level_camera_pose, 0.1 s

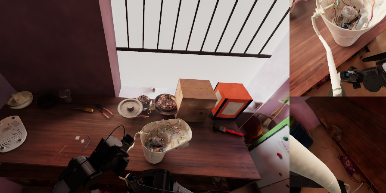R -77 982 187, -78 53 34, 54 29 79, 6. L -69 632 236, 39 78 48, 78 0 -63, 5. Camera 907, 2 72 69, 100 -3 0
R481745297422553534554529579006 L483658309539578548578500437005

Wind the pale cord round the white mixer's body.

R489728291421557523538517591000 L478669312534578552583501444000
